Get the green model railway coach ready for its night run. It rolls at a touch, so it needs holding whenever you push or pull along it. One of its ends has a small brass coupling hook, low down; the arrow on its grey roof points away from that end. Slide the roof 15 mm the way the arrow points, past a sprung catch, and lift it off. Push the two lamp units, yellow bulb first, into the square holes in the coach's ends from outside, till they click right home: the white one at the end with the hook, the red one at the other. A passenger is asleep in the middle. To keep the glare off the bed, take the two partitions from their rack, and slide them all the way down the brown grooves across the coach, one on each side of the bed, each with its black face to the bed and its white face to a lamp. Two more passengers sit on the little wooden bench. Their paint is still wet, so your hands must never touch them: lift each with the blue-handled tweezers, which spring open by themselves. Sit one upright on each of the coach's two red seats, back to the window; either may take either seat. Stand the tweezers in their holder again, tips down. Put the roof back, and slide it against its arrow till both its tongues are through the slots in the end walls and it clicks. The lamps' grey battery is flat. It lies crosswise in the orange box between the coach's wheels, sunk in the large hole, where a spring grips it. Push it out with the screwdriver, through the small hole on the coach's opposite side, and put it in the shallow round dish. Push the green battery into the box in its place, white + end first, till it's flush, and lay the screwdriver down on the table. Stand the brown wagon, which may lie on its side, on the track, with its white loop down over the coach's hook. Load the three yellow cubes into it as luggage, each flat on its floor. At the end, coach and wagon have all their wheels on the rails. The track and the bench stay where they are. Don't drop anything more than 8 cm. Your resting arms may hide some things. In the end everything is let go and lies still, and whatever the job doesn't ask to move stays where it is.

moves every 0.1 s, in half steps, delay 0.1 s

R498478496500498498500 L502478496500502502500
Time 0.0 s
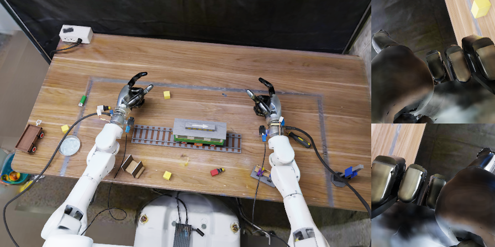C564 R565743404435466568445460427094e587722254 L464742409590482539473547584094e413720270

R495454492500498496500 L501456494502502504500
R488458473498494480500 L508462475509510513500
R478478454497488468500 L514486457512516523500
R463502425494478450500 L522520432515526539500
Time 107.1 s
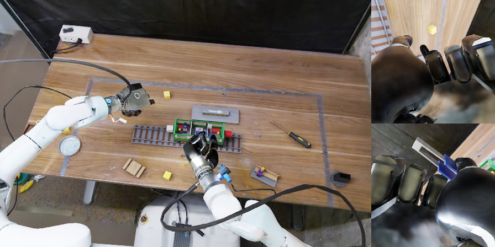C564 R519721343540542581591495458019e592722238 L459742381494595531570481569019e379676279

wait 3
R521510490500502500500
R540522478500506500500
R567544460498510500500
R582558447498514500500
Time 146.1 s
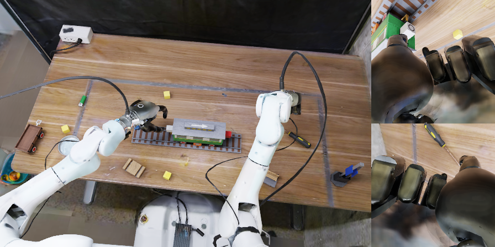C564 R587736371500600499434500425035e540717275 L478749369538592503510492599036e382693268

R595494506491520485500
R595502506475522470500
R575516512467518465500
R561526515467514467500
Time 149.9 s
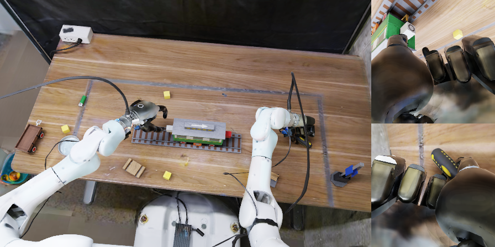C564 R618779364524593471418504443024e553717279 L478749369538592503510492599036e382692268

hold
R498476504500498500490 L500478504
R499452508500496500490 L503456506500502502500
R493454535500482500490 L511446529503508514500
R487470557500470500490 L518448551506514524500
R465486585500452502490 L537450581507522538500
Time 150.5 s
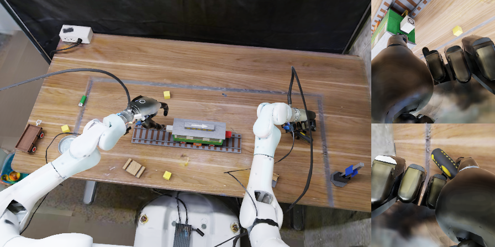C564 R616773370526593473425502434024e554717279 L479743372529596501516494598036e386691276

R451488607500440502490 L545454603508526549500
R422488597498434502490 L556448618509530553500
R403488581498432500490 L558448619509532555500
R383490568498432500490 L554450618509532555500
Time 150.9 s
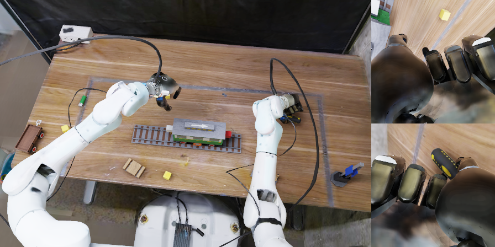C564 R601770390533594487461500408024e556717280 L489737391493600502538501593036e403688300

R379498559496432500490 L550452612509530553500
R379496559496432500490 L534462589508522543494
R381494558498432498490 L522468566507514532494
R381490562498434498490 L503484538503506516500
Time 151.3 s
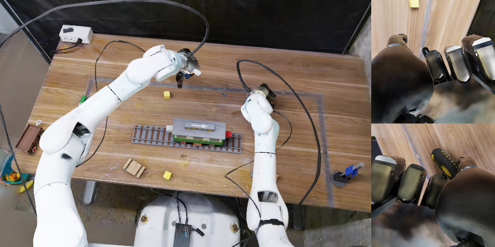C564 R575771401535594501509498400024e559715281 L497731407465593510552510585034e423676318

R379490565496432498490 L497492516501500506500
R381488566496432498490e530440568 L495496506
R385484568498432498490
R387484562498432496490
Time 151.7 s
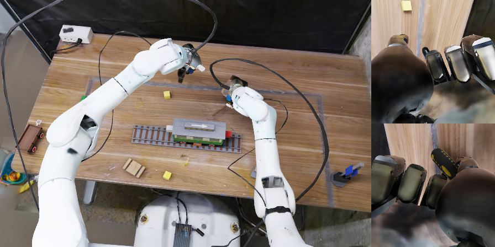C564 R549771413529594515554496416024e562705292 L497730409462592511552511585034e427673320

R386482554497432494490
R384480524499434494490
R387476498499436494490
R406490482499448494490
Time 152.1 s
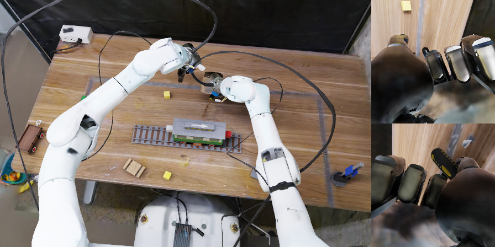C564 R525770417521594525586495450024e561690304 L497730409462592511552511585034e427672320

R434502480499462494490
R465522489500480496490
R486540497500492498490
R496528500
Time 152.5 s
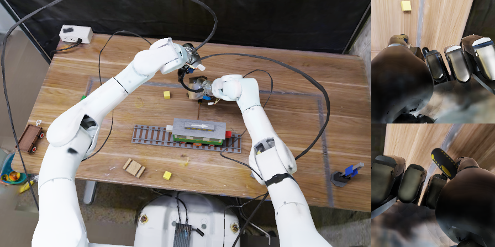C564 R517774414518594528593493465024e556683308 L497730409462592511552511585034e427672320

R496506498
R494494503
R496496502
R504504498
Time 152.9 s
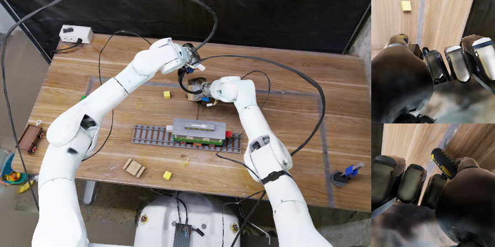C564 R516774414518594529594493466024e553681308 L497730409462592511552511585034e427672320

hold
hold
hold
hold
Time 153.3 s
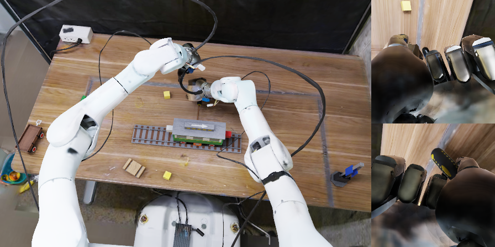C564 R516775414518594529594492466024e555683308 L497730409462592511552511585034e426674320

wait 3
R503498494 L492524495493494491500
R507496485 L483548489486486479500
R512498481 L465584485477476468500
R514502479 L456608480470468458500
R509502485 L448622478466464455500
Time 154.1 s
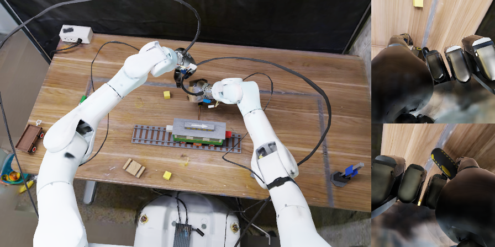C564 R518773411518594529594492466024e559688305 L494742407483598494542513590034e423680317

R501502494 L446628477464464455500
L448622476466466457500
L450618476466468457500
L456594482473474468500
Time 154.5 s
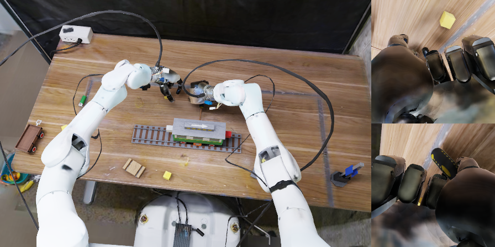C564 R519774410518594528594492466024e561691304 L486764403519594471528523593033e420689311

L465572487480480478500
L487534493491490487500
L492514499498496496500
hold
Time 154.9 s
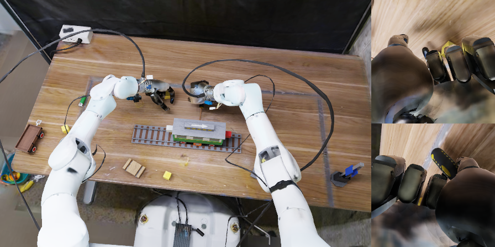C564 R519774410518594528594492466024e561691304 L481773401531588465522529593033e423692310

hold
hold
R500504496
R501508492
R501508492
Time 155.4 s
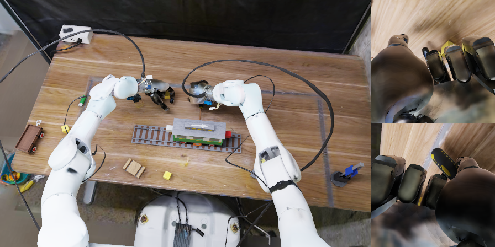C564 R518774410518594529594493466024e561691303 L482773401531589465522529593033e423692310

R505508494
R504502498
hold
hold
